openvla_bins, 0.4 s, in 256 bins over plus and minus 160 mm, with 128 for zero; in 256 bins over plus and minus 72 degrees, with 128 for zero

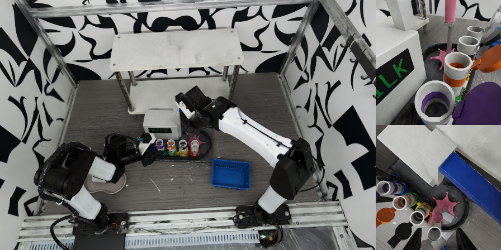R 12 0 856, -27 16 95, 78 -55 31, 44. L -118 94 947, 85 -23 48, 47 75 -47, 53. Camera 933, -2 -53 -85

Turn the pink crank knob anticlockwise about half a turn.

125 124 128 130 127 129 118 118 130 122 128 128 128 143
